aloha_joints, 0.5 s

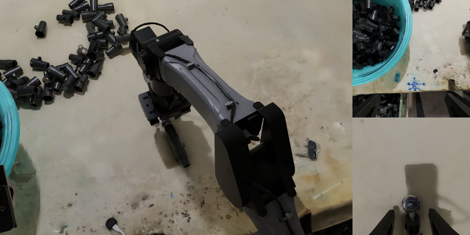R joints 15 146 135 -75 1 7, 488 -62 27, 4 1 -100, 12 -99 -1, 47. L joints 12 78 100 -83 6 11, 283 233 310, 48 1 -88, -2 -100 -2, 92. Camera 107 23 700, 48 -14 -86, -28 -96 0
[0.214, 1.354, 1.741, -1.453, 0.107, 0.200, 1.00, 0.262, 2.554, 2.357, -1.317, 0.013, 0.129, 0.51]

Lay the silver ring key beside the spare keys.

[0.214, 1.354, 1.741, -1.453, 0.107, 0.200, 1.00, 0.261, 2.568, 2.325, -1.270, 0.016, 0.128, 0.50]
